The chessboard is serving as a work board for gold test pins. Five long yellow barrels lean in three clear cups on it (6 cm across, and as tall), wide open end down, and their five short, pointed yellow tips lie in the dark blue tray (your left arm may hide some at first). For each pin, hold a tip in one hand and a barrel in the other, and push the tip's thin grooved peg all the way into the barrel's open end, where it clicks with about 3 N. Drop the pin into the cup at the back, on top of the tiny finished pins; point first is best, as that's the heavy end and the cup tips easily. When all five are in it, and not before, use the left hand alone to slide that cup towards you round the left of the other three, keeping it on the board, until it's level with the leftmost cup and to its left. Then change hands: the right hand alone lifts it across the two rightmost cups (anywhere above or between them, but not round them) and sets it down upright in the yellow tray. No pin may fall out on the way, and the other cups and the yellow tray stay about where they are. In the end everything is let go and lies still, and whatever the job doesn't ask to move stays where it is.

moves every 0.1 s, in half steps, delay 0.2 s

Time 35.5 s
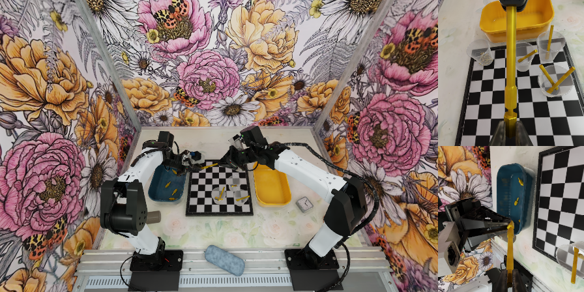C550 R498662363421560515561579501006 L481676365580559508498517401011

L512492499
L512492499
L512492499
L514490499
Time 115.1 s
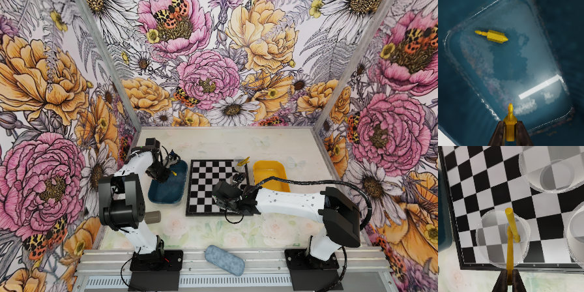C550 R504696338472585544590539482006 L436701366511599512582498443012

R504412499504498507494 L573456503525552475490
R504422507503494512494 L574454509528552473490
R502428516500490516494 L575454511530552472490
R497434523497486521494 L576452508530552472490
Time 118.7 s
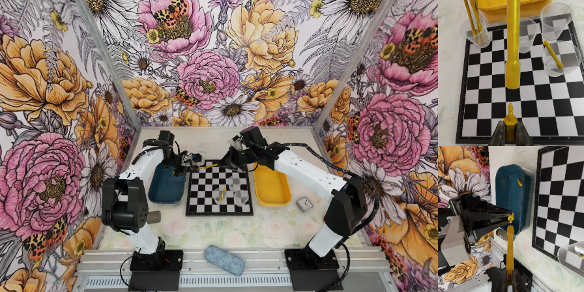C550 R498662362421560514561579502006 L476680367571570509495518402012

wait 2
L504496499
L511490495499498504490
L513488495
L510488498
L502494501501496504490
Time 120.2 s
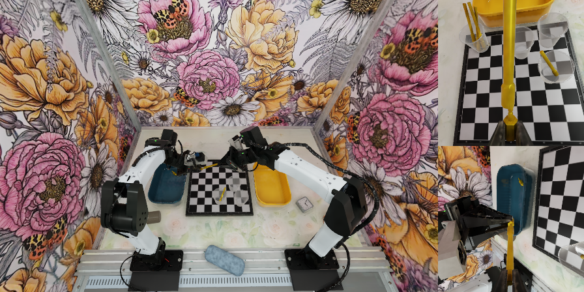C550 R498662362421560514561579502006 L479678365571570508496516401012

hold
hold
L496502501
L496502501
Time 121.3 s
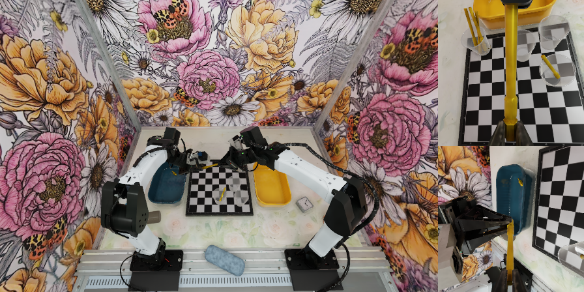C550 R498662362421560514561579502006 L482676365569571509495517402012

L514488499
L514488497
L514488497
L513488495499502494490
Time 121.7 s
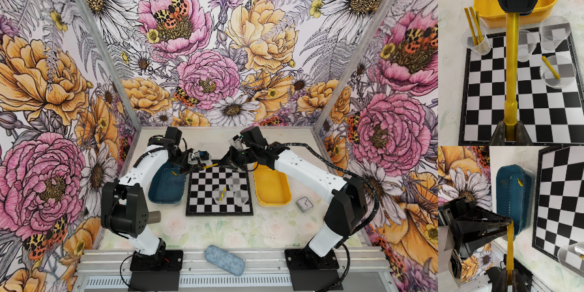C550 R498662362421560514561579501006 L483675365568573510496517402012

L513488495501502494490
L513488495501502494522
L513488495501504494522
L512490497501504494518
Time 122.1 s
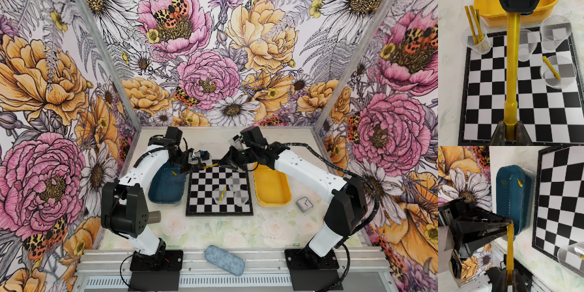C550 R498662362421560514561579501006 L483675365567573510497516401014

L502496501
L497504503
L495506503
L474508504
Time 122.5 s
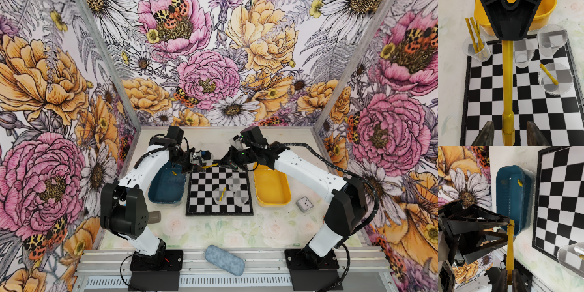C550 R498662362422560515561579501006 L485673364570571509495518402032

L454510505
R517504512499502494494 L427512505
R534508523499502486494 L415512504
R534508521499500486494 L438514498
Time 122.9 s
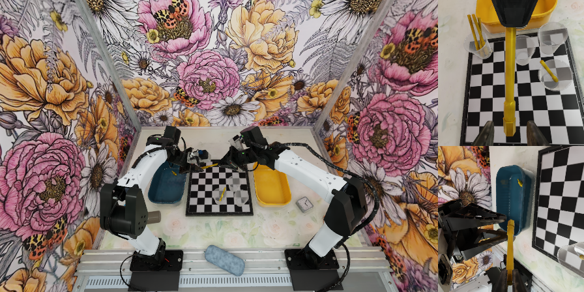C550 R499662362422560514561579501006 L479673365570571511497518402032

R549516531499498480494 L470516493470482497500
R558534537497496472494 L493520489442456491500
R562544536495496470494 L504518491432444490500
R571548538494498466494 L503518495421432486500
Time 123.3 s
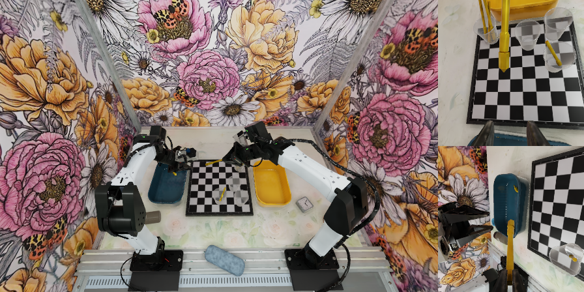C550 R505660367425564517566575502006 L471672366570571513506513401032

R574550534492496465494 L503518497412422486500
R567546531492494467494 L503518497417426487500
R572550532492494465494 L501518498412422486500
R575556529491494463494 L502518500410418487500
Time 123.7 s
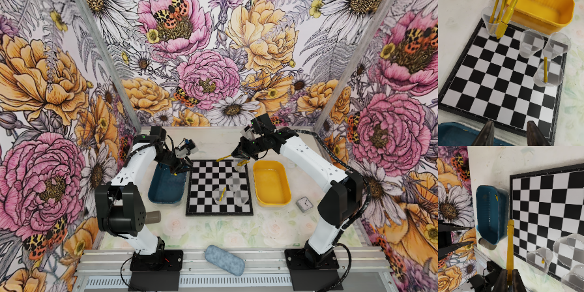C550 R516663376435573519575566501006 L471672366570570512538477411032

R570556524490494465494 L502518500415424488500
R572562526490496465494 L502518500413420488500
R574564525489496464494 L502518500408418487500
R568562525490496467494 L502518500415424488500
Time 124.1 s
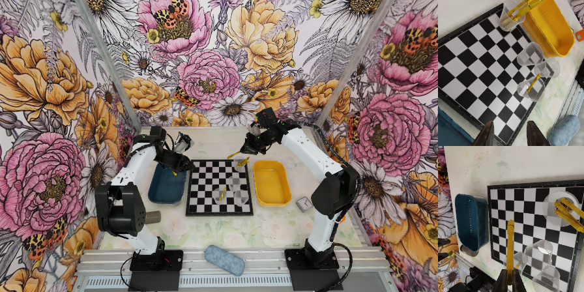C550 R526667383446582519584555501006 L471672366571570512564445445032

R546550512490496476494 L500518500406414486500
R526538496490494484494 L500518500395402484500
R512528489489494490494 L484532512418414501500
R506522490490496492494 L466548523445434519500
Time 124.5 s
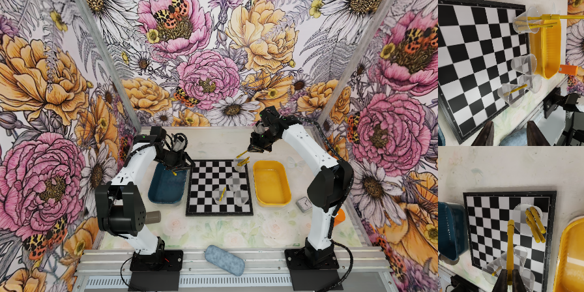C550 R534672387456588519589545501006 L471672366571569512570428501032

R504522491490496494494 L448562533468450537500
R504524491490498494494 L436572542481460548500
R504524491490498494494 L429576546486464555500
R502516493493498496494 L423578549490466560500
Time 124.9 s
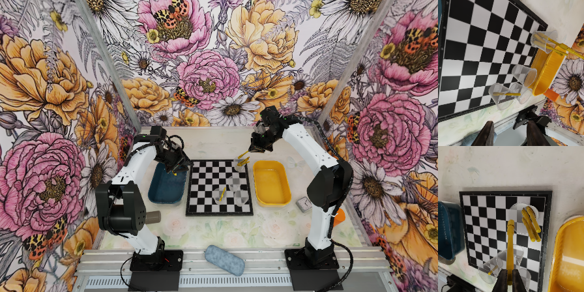C550 R535673387457588518590544501006 L467676368561577515569438536032

R501508496 L421576548492466562500
L419574548492468562500
R498496499 L419574546495468563500
R498496500 L417574547495468563500
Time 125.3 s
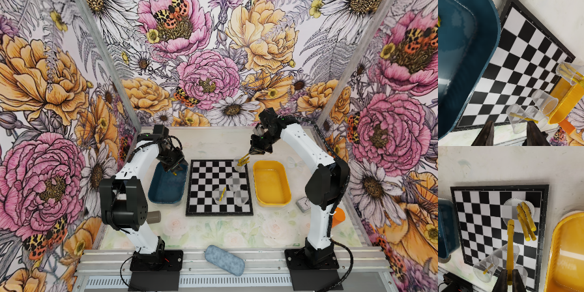C550 R535676386459590514591542501006 L459685374539590519576457549032

R498496500 L422570542494468561500
R498496500 L425562539495470557500
R498496500 L432552535498474550500
L446538523499482539500
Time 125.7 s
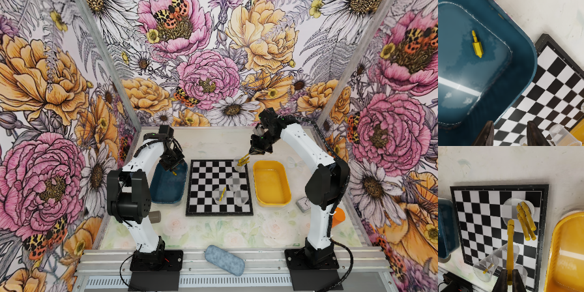C550 R535675386459590514591542501006 L451693379515597519577476559032

L453534519498484535500
L459532516498486533500
L461534516497488532500
L462534513497488530500
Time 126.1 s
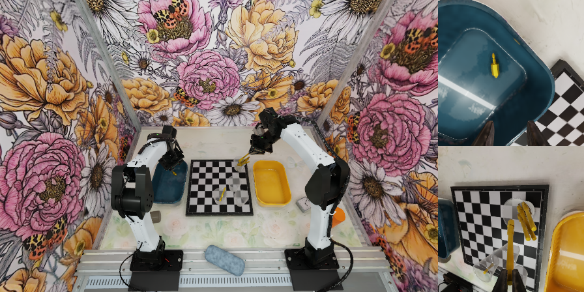C550 R535675386458590514591542501006 L446697382502598520575485565032

L462530511496490528500
L464530511496490528500
L465530510496490528500
L467528510496492526500
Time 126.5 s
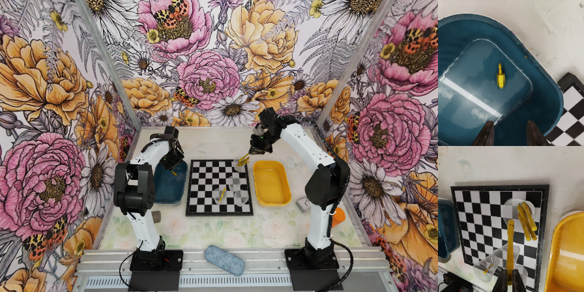C550 R535675386458590514591542501006 L444699384495598519573490568032

L471522507497494523500
L472518505497494521500
L476516502498496519500
L478516501496496517500
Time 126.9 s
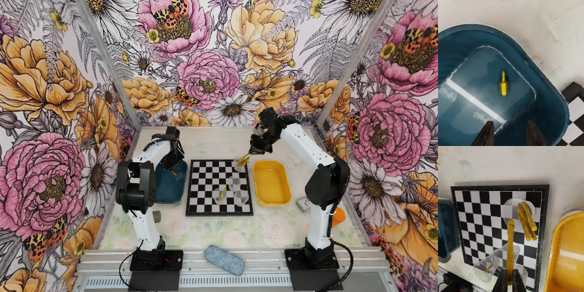C550 R535675386458590514591542501006 L443701385491598519572493569032

L480516501496498517500
L479516499496498517500
L481514498496498515500
L483510498498498511500
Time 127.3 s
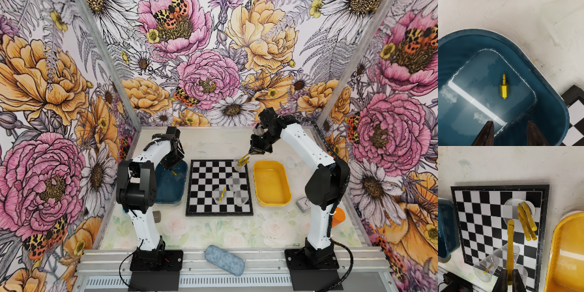C550 R535675386458590514591542501006 L442701385488598519572496570032

L487504499499498506500
L494502499
L495502497
hold
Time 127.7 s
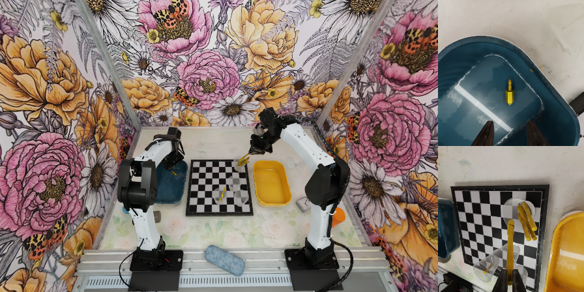C550 R535675386458590514591542501006 L440702385483597518571499570032

hold
L499502496
L499502496
L501502496
L501502496
L501502496
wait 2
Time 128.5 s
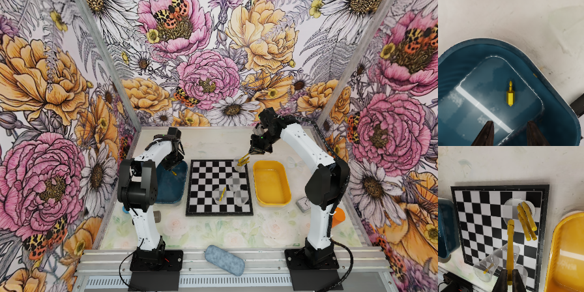C550 R535675386458590514591542501006 L440703385483597518571500570032

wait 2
R496516501
R494530501
R492548502
R491560498
